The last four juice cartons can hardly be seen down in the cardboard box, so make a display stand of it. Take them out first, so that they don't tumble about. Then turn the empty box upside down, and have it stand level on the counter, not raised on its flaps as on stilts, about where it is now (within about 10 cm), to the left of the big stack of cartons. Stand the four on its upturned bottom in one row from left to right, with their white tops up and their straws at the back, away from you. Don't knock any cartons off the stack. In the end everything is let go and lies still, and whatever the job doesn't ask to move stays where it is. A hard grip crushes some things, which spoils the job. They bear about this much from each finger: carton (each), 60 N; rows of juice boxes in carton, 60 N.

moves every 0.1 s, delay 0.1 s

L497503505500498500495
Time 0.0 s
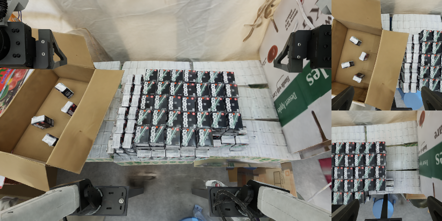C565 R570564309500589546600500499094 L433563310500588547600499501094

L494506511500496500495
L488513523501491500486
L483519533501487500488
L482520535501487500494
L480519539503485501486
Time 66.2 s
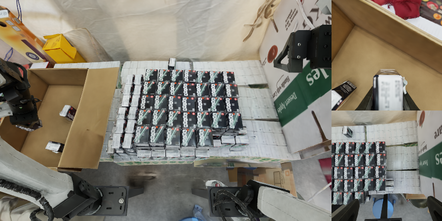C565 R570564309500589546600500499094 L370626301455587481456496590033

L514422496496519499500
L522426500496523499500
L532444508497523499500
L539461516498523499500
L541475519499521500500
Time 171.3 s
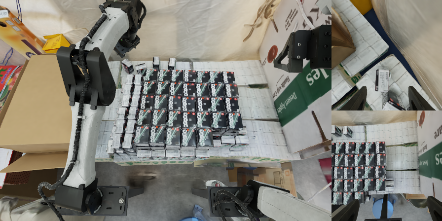C565 R570564309500589546600500499094 L450629384462587532562498578058

L503541496495499499500
L504535501
L503538500
L502543498497499499500
L502538497497499499500
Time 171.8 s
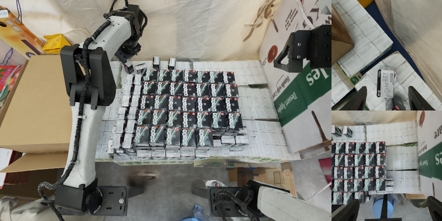C565 R570564309500589546600500499094 L450635383462587531562499578058

L502536498497499499500
L502534498497499499500
L502534498497499499500
L501538496496499500500
L500540494495499500500
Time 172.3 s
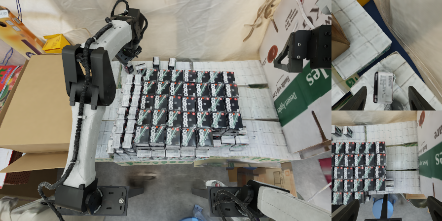C565 R570564309500589546600500499094 L450638384463587533562497578058

L500540494495499500500
L500537494495499500500
L500533495495499500500
L500530494495499500500
L500529494495499500500
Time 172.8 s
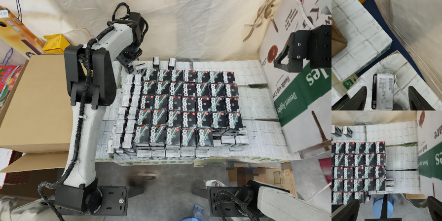C565 R570564309500589546600500499094 L450641384463587532562498578058

L500527494496499500500
L500527494496499500500
L500525494496499500500
L500518495497499500500
L501508498
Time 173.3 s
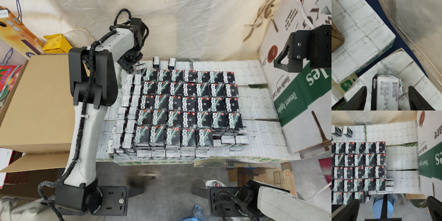C565 R570564309500589546600500499094 L450648383462588529562501579058

hold
L501497501
L501497501
L501497501
L501497501
L501497501
L501497501
L501497501
L501497501
L501497501
L501497501
L501497501
L500497501
L500497501
L500497501
L500497501
L500497501500500500495
L500497501500500500495
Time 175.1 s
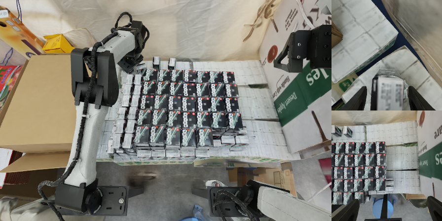C565 R570564309500589546600500499094 L450649382462588529561501579057

L500498500500500500490
L500500499499500500490
L499502498499500500490
L500502498499500500490
L499502498499500500490
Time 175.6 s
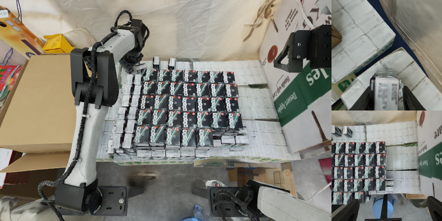C565 R570564309500589546600500499094 L450648383462588530561500579039

L499502498499500500490
L499502498499500500490
L500502499499500500490
L499502499499500500495
L500501499499500500495
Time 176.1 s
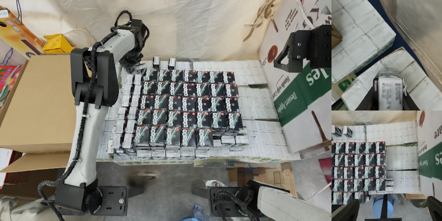C565 R570564309500589546600500499094 L450648383462588530561500579033

L500501499499500500495
L500501499499500500505
L499494499
L499486500
L499467501
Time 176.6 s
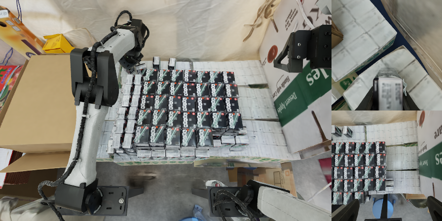C565 R570564309500589546600500499094 L450647382463589528562501579033

L499450503
L499434503507498499500
L498430499510496499500
L494429492511494498500
L492413494516492497500
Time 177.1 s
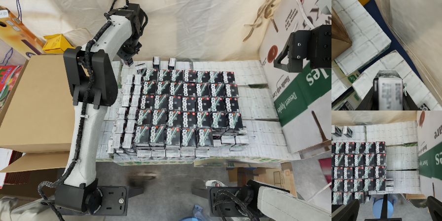C565 R570564309500589546600500499094 L451632383464588530560497580033

L494422498516493498500
L483424492514492499500
L471433481509490500500
L462445473502490501500
L455450471500489502500
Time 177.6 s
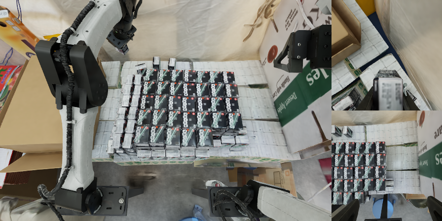C565 R570564309500589546600500499094 L448610379464586536554487583033

L453454470499490503500
L467461478500493503500
L469461476501493503500
L467462474501493503500
L462459471500492503500
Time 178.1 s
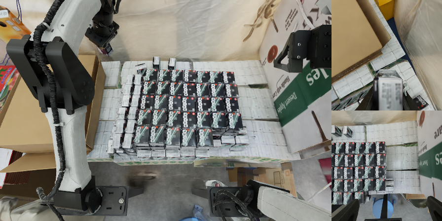C565 R570564309500589546600500499094 L436606371461588527547494588033

L466463475501493503500
L464468474501493503500
L465471472501494503500
L461472467501493503500
L467473475503495503500
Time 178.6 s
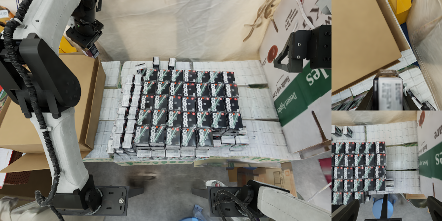C565 R570564309500589546600500499094 L423601361459589518538499593033

L467475476504495503500
L467478476504496503500
L463481474504495503500
L469479483506496503500
L467479483507496503500
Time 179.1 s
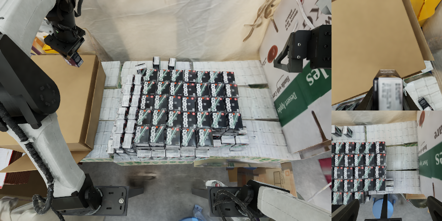C565 R570564309500589546600500499094 L411600350457590510530504595033

L468480482507496503500
L463482476506495503500
L470481483507496503500
L469481483508496504500
L469482482507497504500
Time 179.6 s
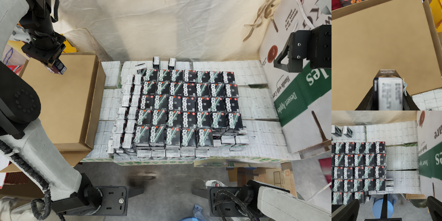C565 R570564309500589546600500499094 L399599342456590506522504597033

L464483477506496503500
L470482483507497503500
L469483482507496504500
L470484481506497504500
L466484477506496504500
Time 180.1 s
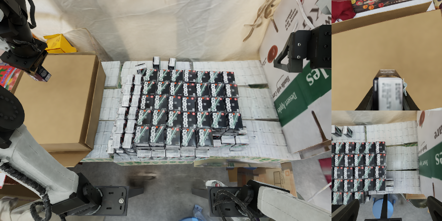C565 R570564309500589546600500499094 L389600333456590503516504599033

L471484482506497504500
L469483481506496504500
L469484481506496504500
L465486477506496504500
L472486480505497504500
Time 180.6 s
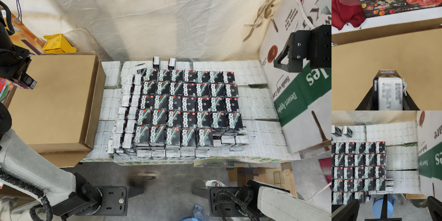C565 R570564309500589546600500499094 L377600324457590499508504600033

L474494482505494505500
L476502485506492505500
L477506486505492505500
L481509490506492506500
L486509497507494506500
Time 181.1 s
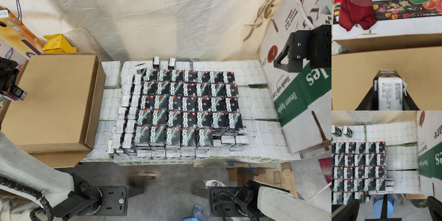C565 R570564309500589546600500499094 L369606317458590495499506600033

L492511501506496506500
L492505503506497506500
L492502504506497506500
L492502503505498506500
L493503502504498506500
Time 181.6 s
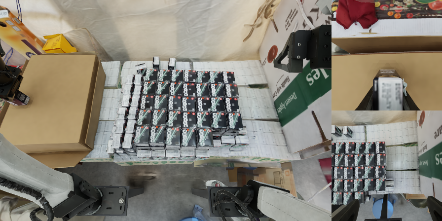C565 R570564309500589546600500499094 L368611317457590495497504600033

L494504501504498505500
L494504501504498505500
L493504501504498505500
L494504501503499505500
L494502501503499505500
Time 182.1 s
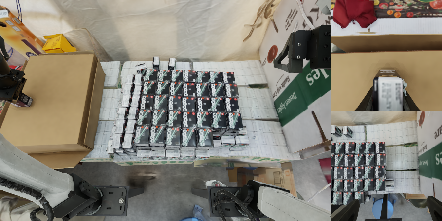C565 R570564309500589546600500499094 L368614317456590496496503600033

L495501501503499504500
L495501501503499504500
L495501501503499504500
L495501501503499504500
L495501501503499504500
L495501501503499504500
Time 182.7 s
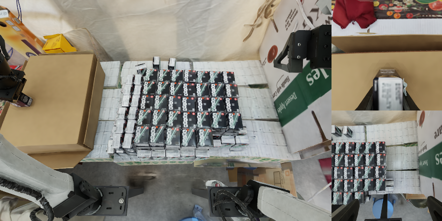C565 R570564309500589546600500499094 L368614317455589496496502600033

L495501501502499503500
L496501501502499503500
L496500501502499503500
L496501500
L497500500
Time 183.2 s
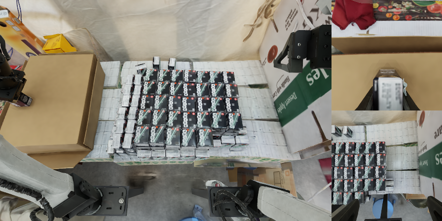C565 R570564309500589546600500499094 L367615317454589497496501600033

L498500500
hold
hold
hold
L499500499500500500524
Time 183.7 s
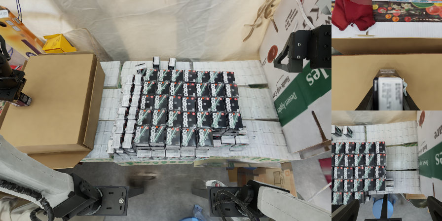C565 R570564309500589546600500499094 L367615317453588498496500600033

L499499499500499500524
L499497499500499500515
L499495499
L499487499
L499479499
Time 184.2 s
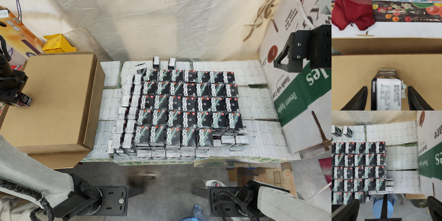C565 R570564309500589546600500499094 L367615317453588498495500600056

L499466499500505500500
L499454499500509500500
L502457498499517500500
L504459498500524500500
L512465502500528500500
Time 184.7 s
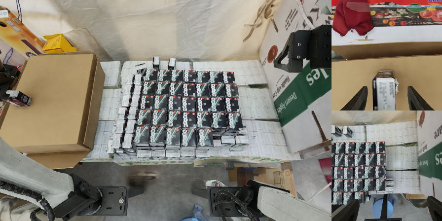C565 R570564309500589546600500499094 L366607318452588502505500600056

L518473506500530499500
L526483513500532499500
L532487519501533499500
L538488525502533500500
L543485531504534501500
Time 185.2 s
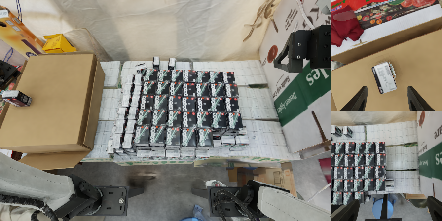C565 R570564309500589546600500499094 L373603319457589515537502593056

L545485533505533501500
L545485532505532501500
L532486524505524501500
L532486523505524501500
L535486524505525501500
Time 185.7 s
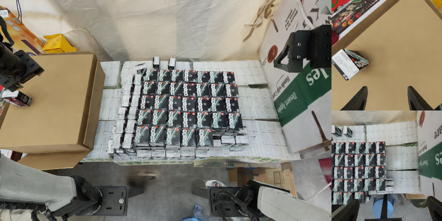C565 R570564309500589546600500499094 L387603329464589528564502577056

L530485520505521501500
L536485524505523500500
L538485525505525500500
L531485520505521500500
L536486523505523500500
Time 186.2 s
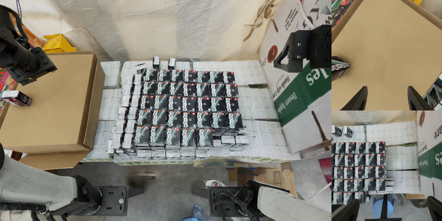C565 R570564309500589546600500499094 L397604335471589535579502561056

L538486524506525500500
L531486521505521500500
L537487523505524500500
L539487525505525499500
L532487522505521499500
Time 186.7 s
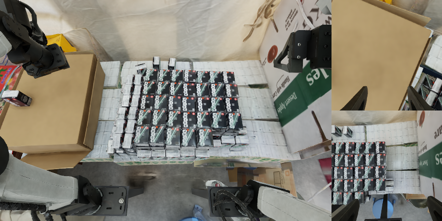C565 R570564309500589546600500499094 L409603341481589542592502539056

L536488526505523499500
L538488530505525499500
L531489528505522499500
L537491529505524498500
L539493529505526498500
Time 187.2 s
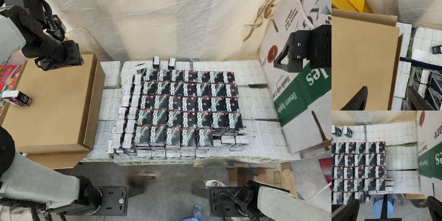C565 R570564309500589546600500499094 L420603347491589546599501517056

L532491526505521498500
L539492528505524498500
L541492529505526498500
L534492526505522498500
L539495525504524497500
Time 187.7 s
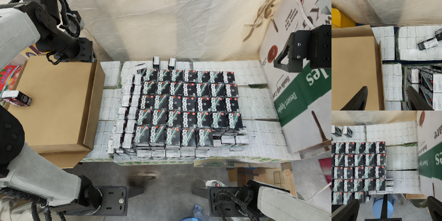C565 R570564309500589546600500499094 L431604354503588548600501493056

L542496525503526497500
L536494523503522497500
L541497521502524497500
L543500519501526497500
L537498516501522497500
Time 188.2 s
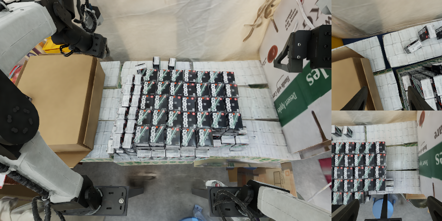C565 R570564309500589546600500499094 L440605362512587548596501473056

L542501515500525497500
L544501515500527496500
L537499513500522496500
L541503512499524496500
L544505511498527496500
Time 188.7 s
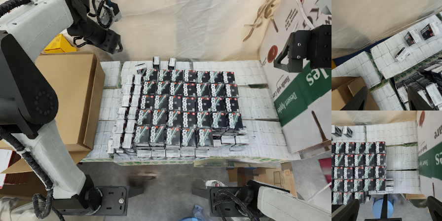C565 R570564309500589546600500499094 L451607369524586544586502449056

L546508514499531496500
L547514511498533496500
L540522503497534496500
L535525499497534496500
L526531492497533495500
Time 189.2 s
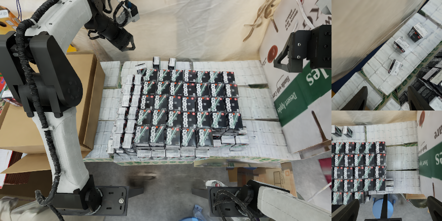C565 R570564309500589546600500499094 L463613378537586535565503424056

L521531489497531495500
L517525487497526495500
L515520490498520495500
L514514491498515494500
L512512492498512494500
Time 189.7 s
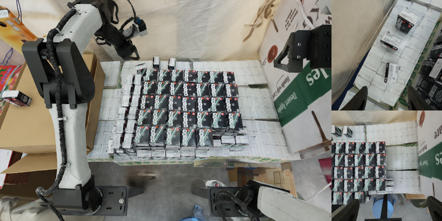C565 R570564309500589546600500499094 L466625377543587523544502410056

L511511493498509494500
L511510493498508494500
L510509493498507494500
L510512492497506494500
L510515492496506494500
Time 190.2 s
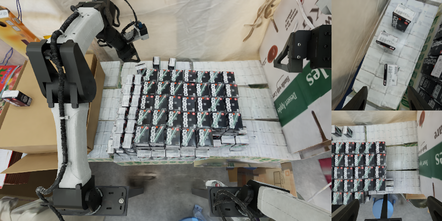C565 R570564309500589546600500499094 L466627377544587522539503408056

L509517493496506494500
L509514494497505494500
L509509495497504494500
L509505495498504494500
L509504496498504494500
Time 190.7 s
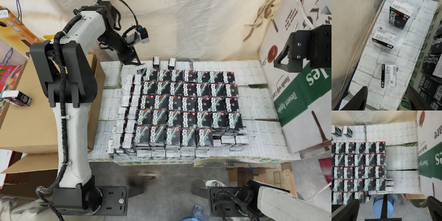C565 R570564309500589546600500499094 L466630376545587519537502407056

L509504496498504494500
L509504495498504494500
L508503496498503494500
L506500497499502496500
L503498498
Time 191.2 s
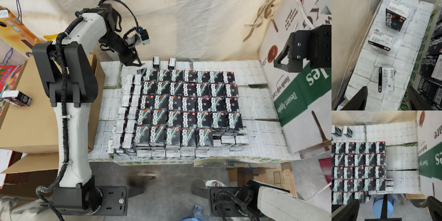C565 R570564309500589546600500499094 L468632376549585517534499406056

L501498499
hold
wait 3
L499510500
L499521501499499502500
L499530500498499503500
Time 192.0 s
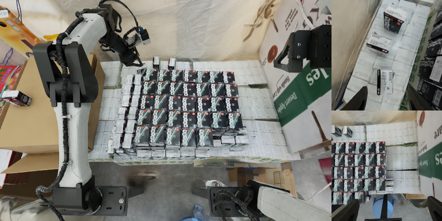C565 R570564309500589546600500499094 L469632375550585517534499406056

L499534500498499503500
L498535500498499503500
L498527500499499503500
L498522502500499504500
L499519502501499504500
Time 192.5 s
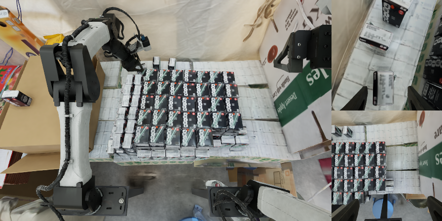C565 R570564309500589546600500499094 L469640375550585515534497406056

L498520502500499504500
L499522500499499504500
L499521500499499504500
L499520500499499504500
L499519499499499504500
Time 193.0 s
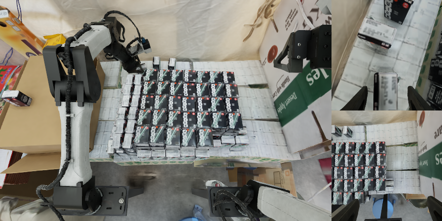C565 R570564309500589546600500499094 L469644376549585516534498406056

L499517498499499504500
L499515498499499504500
L499513498499499504500
L499512499499499503500
L499512498499499503500
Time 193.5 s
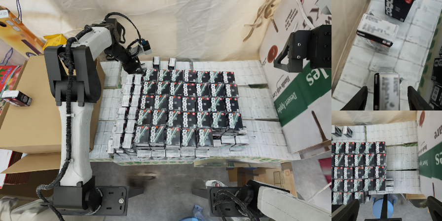C565 R570564309500589546600500499094 L468645376549586516534498406056

L499512498499499503500
L499510498499500503500
L500506500
L501503500
L502500501
